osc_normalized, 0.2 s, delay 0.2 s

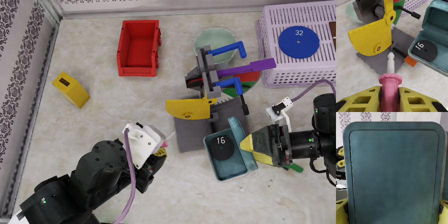R 205 -65 177, -5 97 -24, 8 -23 -97, 77. L 189 131 226, 63 -50 -59, -63 -77 -3, 15. Camera -2 15 853, 40 14 -91, 6 -99 -13

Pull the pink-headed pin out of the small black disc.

[0.000, 0.000, 0.000, 0.000, 0.000, 0.000, -0.43, 0.090, 0.135, 0.011, -0.058, -0.073, 0.059, 1.00]
